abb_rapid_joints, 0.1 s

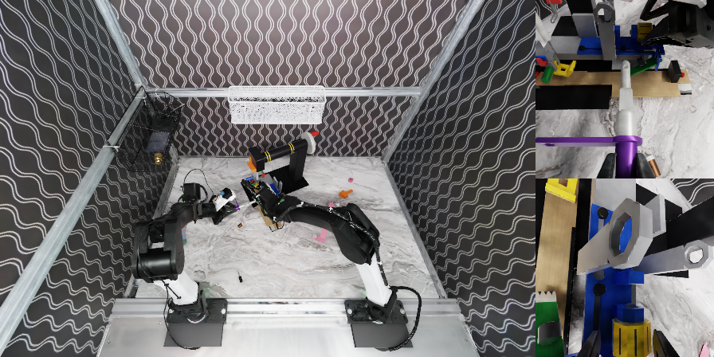R joints 50 124 92 -29 40 4, 406 13 85, 72 -13 -68, 36 -77 53, 39. L joints 6 95 49 -16 54 57, 354 209 106, 38 -76 -53, -90 -43 -2, 16. Camera -125 62 900, 63 0 -78, 0 -100 0
T_ROB_R: MoveAbsJ [50.1,124.5,91.7,-29.0,39.6,3.7], vmax, fine, tool0;
T_ROB_R: g_MoveTo 39.2;
T_ROB_L: MoveAbsJ [6.5,94.8,49.4,-16.0,53.5,57.4], vmax, fine, tool0;
T_ROB_L: g_MoveTo 15.6;

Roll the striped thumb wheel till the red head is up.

T_ROB_R: MoveAbsJ [50.2,124.0,92.3,-29.3,39.3,4.8], vmax, fine, tool0;
T_ROB_R: g_MoveTo 38.2;
T_ROB_L: g_MoveTo 0.0;
